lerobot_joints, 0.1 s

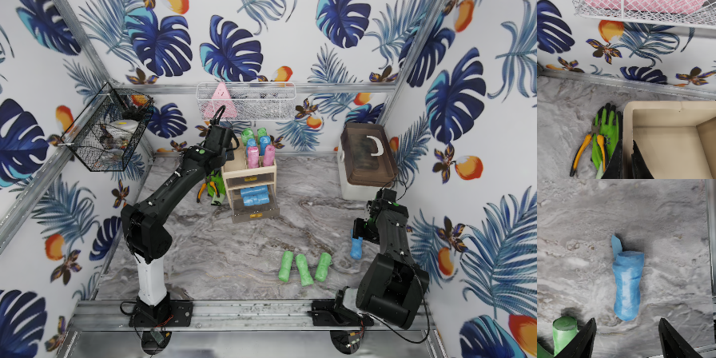R joints -24 78 58 -61 -1 -8, 231 -407 101, 14 -5 -99, -29 -96 0, 59. L joints -28 115 116 -42 -30 -24, 521 129 274, 81 15 -57, 18 -98 -1, 8. Camera -116 -58 886, 62 0 -78, 0 -100 0
{"right_j1.pos": -24.5, "right_j2.pos": 78.0, "right_j3.pos": 57.5, "right_j4.pos": -60.6, "right_j5.pos": -1.0, "right_j6.pos": -7.6, "right_grip.pos": 62, "left_j1.pos": -27.7, "left_j2.pos": 115.0, "left_j3.pos": 116.3, "left_j4.pos": -41.8, "left_j5.pos": -30.4, "left_j6.pos": -23.8, "left_grip.pos": 9}

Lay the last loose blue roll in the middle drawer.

{"right_j1.pos": -24.8, "right_j2.pos": 77.5, "right_j3.pos": 55.9, "right_j4.pos": -60.4, "right_j5.pos": -0.7, "right_j6.pos": -6.4, "right_grip.pos": 63, "left_j1.pos": -27.7, "left_j2.pos": 115.0, "left_j3.pos": 116.3, "left_j4.pos": -41.8, "left_j5.pos": -30.4, "left_j6.pos": -23.8, "left_grip.pos": 0}
